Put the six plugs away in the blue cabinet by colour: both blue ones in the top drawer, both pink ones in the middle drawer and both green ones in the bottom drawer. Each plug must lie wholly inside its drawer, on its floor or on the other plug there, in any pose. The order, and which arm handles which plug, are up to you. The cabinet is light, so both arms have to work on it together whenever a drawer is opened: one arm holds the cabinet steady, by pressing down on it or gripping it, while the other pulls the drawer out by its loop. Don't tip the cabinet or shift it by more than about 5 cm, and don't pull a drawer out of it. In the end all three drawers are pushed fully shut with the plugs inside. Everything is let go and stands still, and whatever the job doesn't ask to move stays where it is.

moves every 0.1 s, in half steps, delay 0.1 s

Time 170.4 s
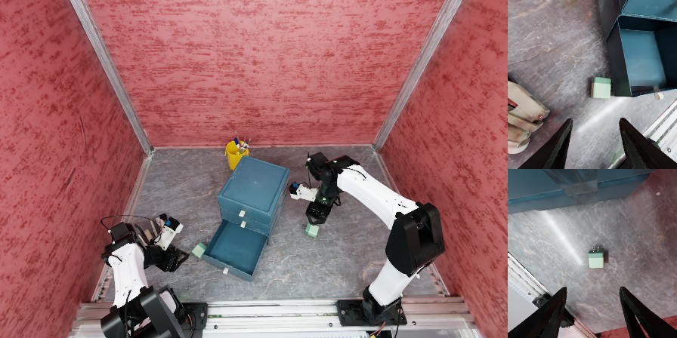C550 R555691354493600498548505588069 L440704327544581540584480449061

R509544503503492489500 L525520515515508487500
R504530507506494492500 L521514515511506486500
R498524509507494494500 L519506509509504487500
R496520507507496496500 L520500505506502486500
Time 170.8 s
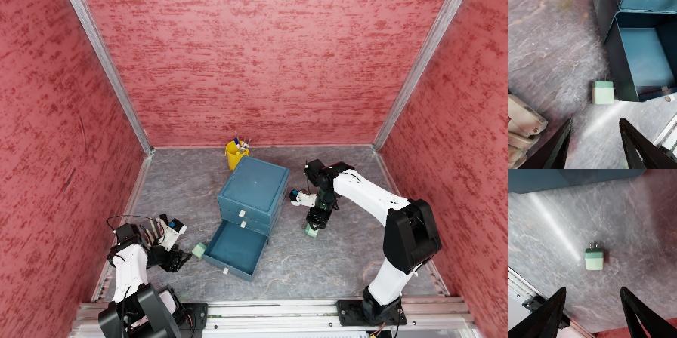C550 R558699354498600497546504589071 L441707329545579542581483444061

R493520506505496496500 L521498500506502486500
R495518504503496497500 L522498498504502484500
R495514504503496497500 L522498496502502485500
R495512504506496498500 L522498496502502485500
